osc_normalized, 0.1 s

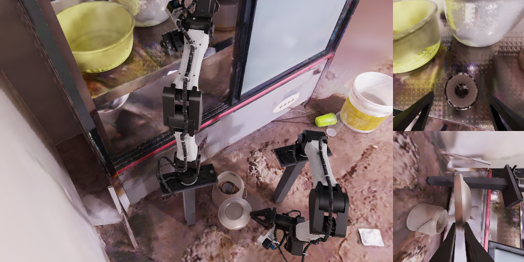R -135 -2 280, 55 80 -24, 14 20 97, 15. L 356 187 802, 73 39 -56, 45 -89 -4, 90. Camera -484 321 1423, 57 -15 -81, -25 -97 0

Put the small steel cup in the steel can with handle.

[0.000, 0.000, 0.000, 0.000, 0.000, 0.000, 0.77, 0.014, 0.013, -0.020, 0.003, 0.002, 0.003, -0.92]
